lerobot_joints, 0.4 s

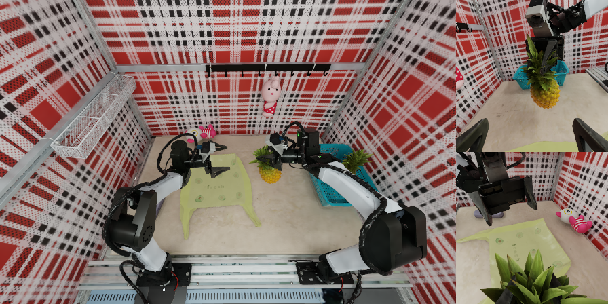R joints 14 89 72 -14 -54 -32, 370 -71 269, 28 91 -30, 96 -27 9, 28. L joints -11 99 57 43 72 10, 369 67 256, 11 -99 0, -98 -11 -18, 95. Camera -53 57 795, 64 0 -77, -1 -100 -1
{"right_j1.pos": 13.9, "right_j2.pos": 89.3, "right_j3.pos": 71.9, "right_j4.pos": -13.8, "right_j5.pos": -54.4, "right_j6.pos": -31.8, "right_grip.pos": 29, "left_j1.pos": -11.4, "left_j2.pos": 99.1, "left_j3.pos": 56.9, "left_j4.pos": 43.2, "left_j5.pos": 72.4, "left_j6.pos": 9.8, "left_grip.pos": 100}

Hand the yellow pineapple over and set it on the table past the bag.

{"right_j1.pos": 17.1, "right_j2.pos": 92.7, "right_j3.pos": 76.9, "right_j4.pos": -10.9, "right_j5.pos": -61.0, "right_j6.pos": -35.1, "right_grip.pos": 0, "left_j1.pos": -12.6, "left_j2.pos": 101.5, "left_j3.pos": 62.0, "left_j4.pos": 37.9, "left_j5.pos": 76.5, "left_j6.pos": 12.4, "left_grip.pos": 100}
